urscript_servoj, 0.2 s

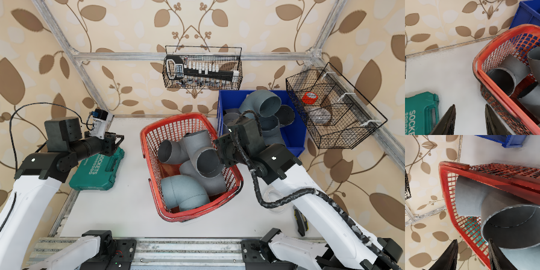R joints 35 71 77 -48 1 97, 290 -108 311, 63 43 -65, -60 -26 -76, 37. L joints 0 63 69 -42 14 10, 328 265 316, 79 -25 -57, -30 -95 0, 36. Camera -54 -59 799, 63 1 -78, 0 -100 -1
servoj([0.6115, 1.2323, 1.3520, -0.8300, 0.0153, 1.6943]) # right
rq_move(155) # right
servoj([-0.0049, 1.0947, 1.2100, -0.7387, 0.2502, 0.1732]) # left
rq_move(157) # left

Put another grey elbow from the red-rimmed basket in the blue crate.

servoj([0.6387, 1.2488, 1.3579, -0.8489, -0.0117, 1.7297]) # right
rq_move(159) # right
rq_move(159) # left
